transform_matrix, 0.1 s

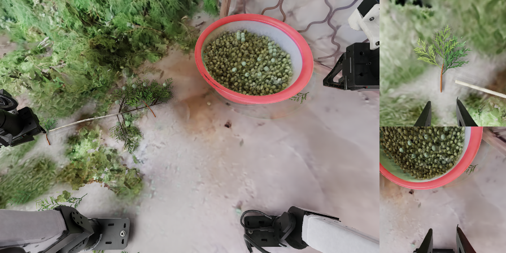R 278 -297 274, 39 1 -92, 1 -100 -1, 28. L 259 436 59, 16 9 -98, 55 -83 1, 29. Camera 54 -4 564, 41 -1 -91, -1 -100 1
right matrix: 0.920 0.006 0.391 0.278 0.000 -1.000 0.014 -0.297 0.391 -0.012 -0.920 0.274; gripper: 0.028
left matrix: 0.818 0.552 0.163 0.259 0.545 -0.834 0.092 0.436 0.186 0.014 -0.982 0.059; gripper: 0.029

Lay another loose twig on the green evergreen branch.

right matrix: 0.921 0.006 0.389 0.278 0.000 -1.000 0.014 -0.297 0.389 -0.013 -0.921 0.274
left matrix: 0.813 0.567 0.134 0.252 0.561 -0.824 0.087 0.436 0.160 0.005 -0.987 0.051; gripper: 0.028
